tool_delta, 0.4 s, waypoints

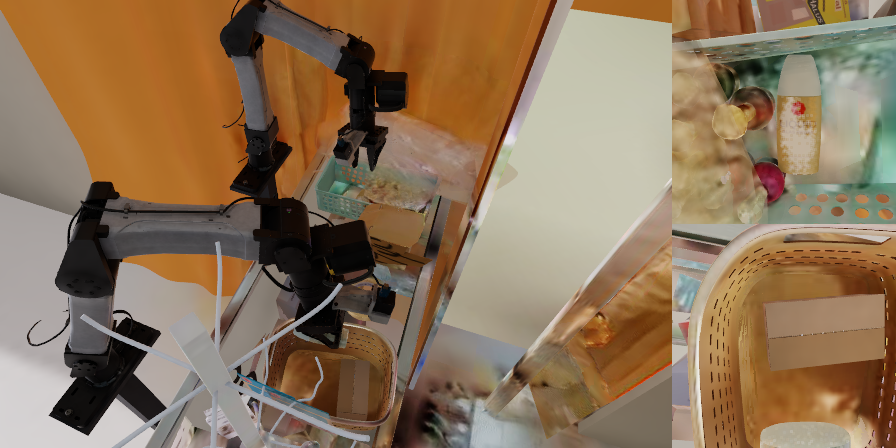R -1 664 316, 25 95 -20, -16 -16 -97, 32. L 69 698 772, 7 96 -27, -86 19 47, 45. Camera 820, 0 77 64, 100 0 0

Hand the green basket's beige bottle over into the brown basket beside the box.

R494507499498496501488 L505517502493503498499
